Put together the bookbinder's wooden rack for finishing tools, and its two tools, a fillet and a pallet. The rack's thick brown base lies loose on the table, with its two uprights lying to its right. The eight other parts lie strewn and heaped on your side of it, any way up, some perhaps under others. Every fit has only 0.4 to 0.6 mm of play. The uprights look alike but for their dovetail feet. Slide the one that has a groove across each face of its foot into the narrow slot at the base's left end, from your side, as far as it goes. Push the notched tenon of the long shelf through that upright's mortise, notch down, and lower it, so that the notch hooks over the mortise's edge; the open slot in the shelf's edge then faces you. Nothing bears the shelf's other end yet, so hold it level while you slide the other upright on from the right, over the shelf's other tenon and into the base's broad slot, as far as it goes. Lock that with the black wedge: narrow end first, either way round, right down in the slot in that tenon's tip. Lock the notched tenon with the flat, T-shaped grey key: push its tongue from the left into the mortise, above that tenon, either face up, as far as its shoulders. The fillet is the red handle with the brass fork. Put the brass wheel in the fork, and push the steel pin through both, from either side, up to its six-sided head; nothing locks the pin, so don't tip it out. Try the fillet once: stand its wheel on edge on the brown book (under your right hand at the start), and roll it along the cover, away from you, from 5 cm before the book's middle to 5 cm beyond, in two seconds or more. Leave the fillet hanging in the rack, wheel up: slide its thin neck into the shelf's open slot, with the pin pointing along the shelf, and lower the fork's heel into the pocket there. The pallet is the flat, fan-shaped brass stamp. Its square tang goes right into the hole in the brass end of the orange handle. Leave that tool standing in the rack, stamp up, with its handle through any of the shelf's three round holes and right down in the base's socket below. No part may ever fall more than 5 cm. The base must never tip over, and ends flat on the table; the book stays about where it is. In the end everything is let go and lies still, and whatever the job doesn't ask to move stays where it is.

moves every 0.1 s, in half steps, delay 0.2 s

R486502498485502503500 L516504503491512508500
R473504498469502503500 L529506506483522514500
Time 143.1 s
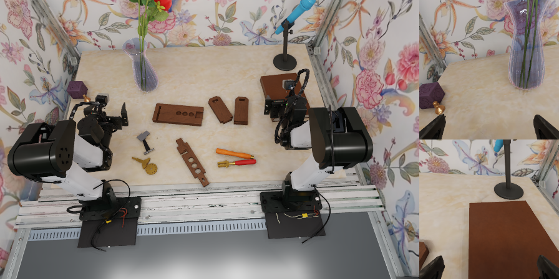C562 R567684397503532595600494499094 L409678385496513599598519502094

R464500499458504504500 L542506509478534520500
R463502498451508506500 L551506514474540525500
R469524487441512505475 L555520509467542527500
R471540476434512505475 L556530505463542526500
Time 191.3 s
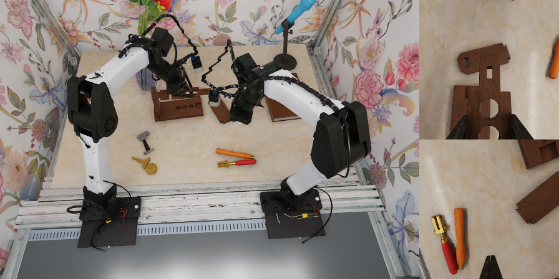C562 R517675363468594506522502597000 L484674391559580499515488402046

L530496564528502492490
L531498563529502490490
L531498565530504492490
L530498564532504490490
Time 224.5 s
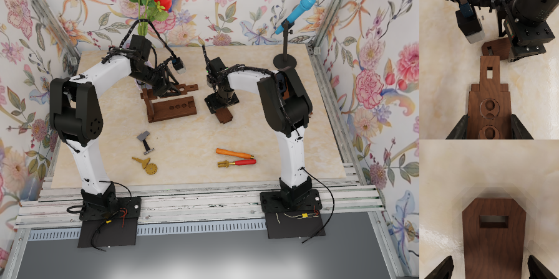C562 R508705397487597522589502545075 L471677398566573515519502402046

R503504500
hold
hold
hold
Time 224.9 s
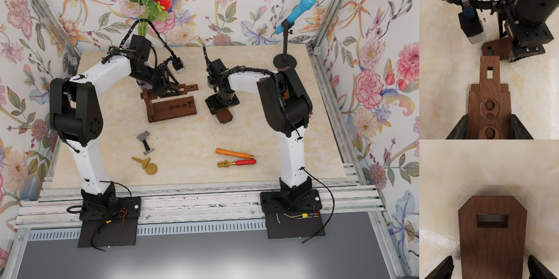C562 R509706397487597521590502544075 L471677398566573515519502402046

hold
hold
R500500500500500500460
R500500500500500500460
R500500500500500500460
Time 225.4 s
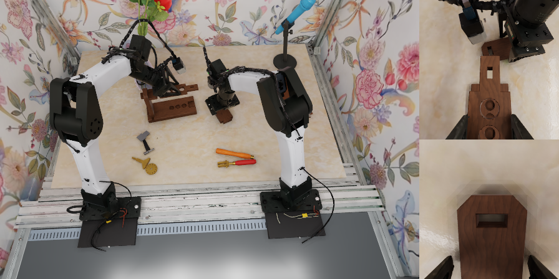C562 R509706397487597522590502544057 L471677398566573515519502402046

R498500499500500500460
R498500499500500500460
R498500499500500500460
R501464496500498500490
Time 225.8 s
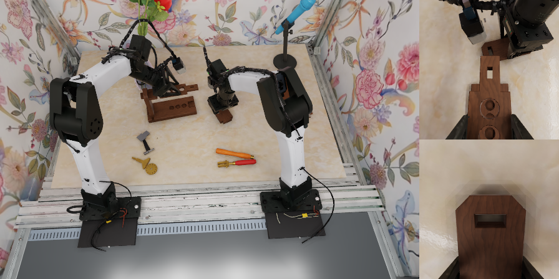C562 R509706397487597522590502544056 L471677398566573515519502402046

R504430493500496500490
R518426466500482500490
R529428443503468503490
R529440443505466504490
R529460438503456503490
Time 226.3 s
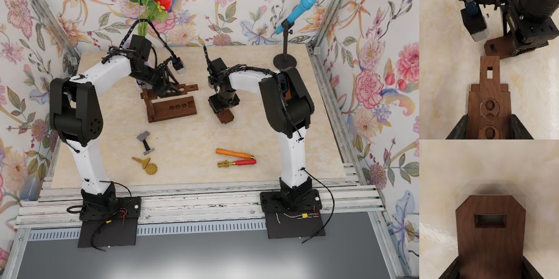C562 R512702393488597520588501548056 L471677398566573515519502402046

R522474440503448503490
R523480435503440505490
R517474442505436507490
R509472455508434509490
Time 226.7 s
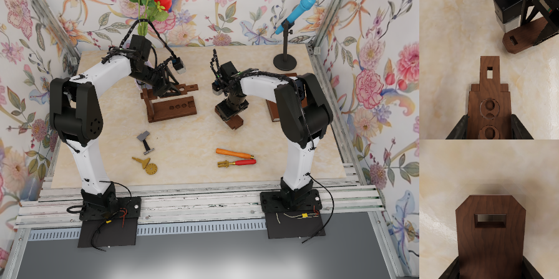C562 R519701380486598514574501567056 L471677398566573515519502402046

R504472461508434509490
R500478466507432511490
R497478469505432509490
R493480474504432508490
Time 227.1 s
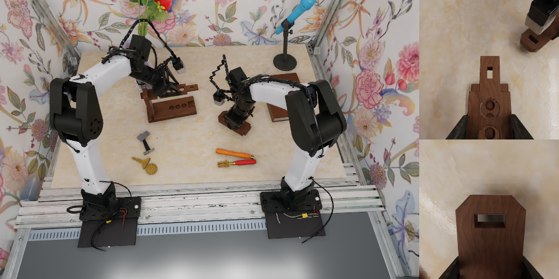C562 R522700375482598511556501583056 L471677398566573515519502402046

R491480474504432508490
R487480481501432508490
R485480487499432507490
R478482498499434507490
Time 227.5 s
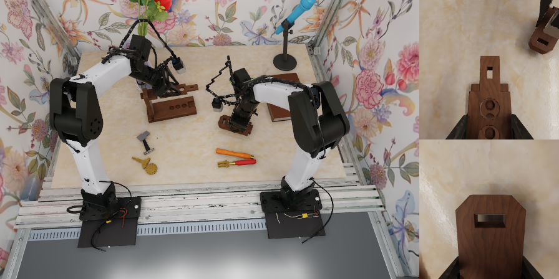C562 R522700372478597506529501596056 L471677398566573515519502402046

R472486505499434507490
R470488511498434506490
R467488514495434506490
R462488523495434506490
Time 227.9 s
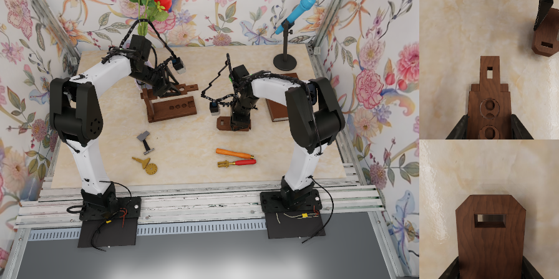C562 R520700374477597501500499600056 L471677398566573515519502402046

R458488525495434506490
R454488530493434505490
R454488527493440505490
R462488515491450505490
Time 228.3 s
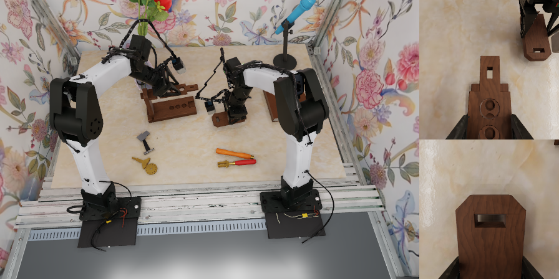C562 R515700383478597495472498596056 L471677398566573515519502402046

R470498498489460504490
R475506487487468503490
R476512485489474504490
R479508485489480504490
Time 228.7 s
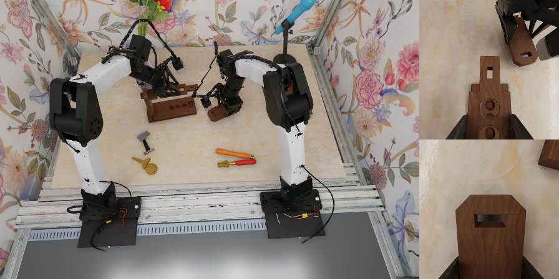C562 R511702389480598491454499589056 L471677398566573515519502402046

R482504485491484505490
R483502483492488506490
R484504482492490506490
R484506482492492506490
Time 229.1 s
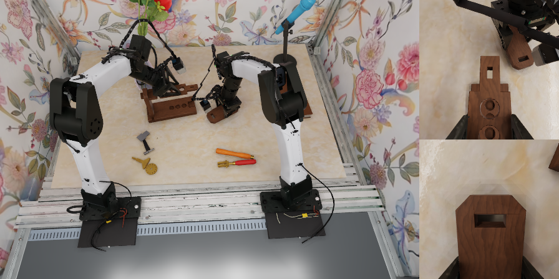C562 R511704390481598489450500586056 L471677398566573515519502402046

R484512482492494506490
R485510480492494506490
R485508477491494505490
R485502477491494505490
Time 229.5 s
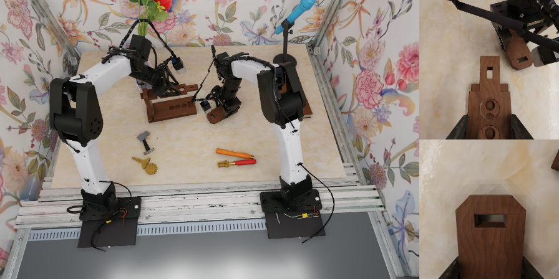C562 R511706390481598489449499586056 L471677398566573515519502402046

R485500480491494505490
R485500480491494505490
R485500480491494505490
R487500481492494504490
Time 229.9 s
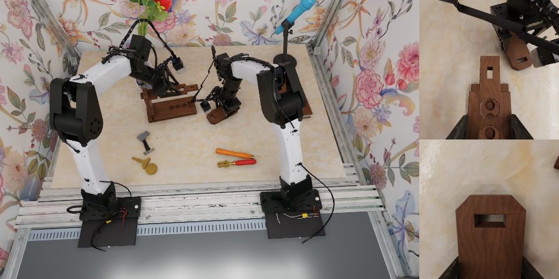C562 R510706390480597489449499586056 L471677398566573515519502402046

R490498484493496502490
R496498489
R499496494
R501496498
